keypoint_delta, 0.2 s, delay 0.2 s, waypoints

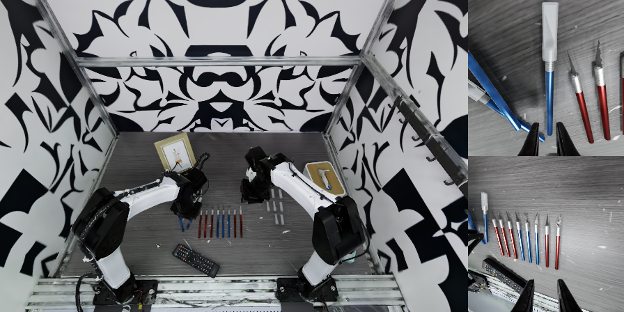R 55 757 396, -34 94 -1, 94 34 0, 22. L -168 849 372, -1 100 0, 95 1 -33, 20. Camera 885, 1 78 63, 100 -1 0

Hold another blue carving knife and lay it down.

R499500500495497500503501501 L500505501508501496493501502
